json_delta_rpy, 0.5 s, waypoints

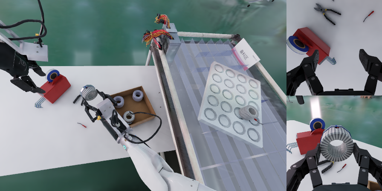R 426 126 194, 79 60 -16, 60 -80 0, 62. L 455 300 242, 6 -14 -99, -98 -21 -3, 77. Camera 147 -4 717, 46 -18 -87, -9 -98 15

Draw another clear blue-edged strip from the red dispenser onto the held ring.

{"right": {"position": {"x": 0.6, "y": 0.5, "z": 0.1}, "grip": 0.45}, "left": {"position": {"x": -4.6, "y": 60.7, "z": -30.0}, "rotation": {"roll": -3.0, "pitch": 0.4, "yaw": 21.5}, "grip": 0.27}}
